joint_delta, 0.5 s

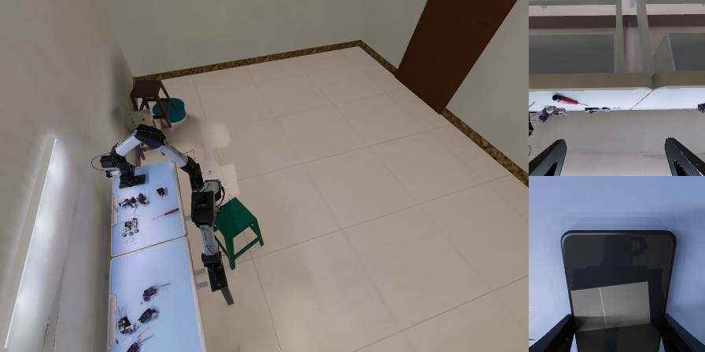R joints -12 117 83 -52 -1 -5, 385 -387 188, 7 0 -100, -12 -99 -1, 77. L joints -106 107 68 -69 -45 67, 41 18 242, 74 1 -67, 0 100 1, 91. Camera -94 800 1466, -20 -59 -79, -95 32 0

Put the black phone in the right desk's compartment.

R731300395443541720458 L500500500500500500501
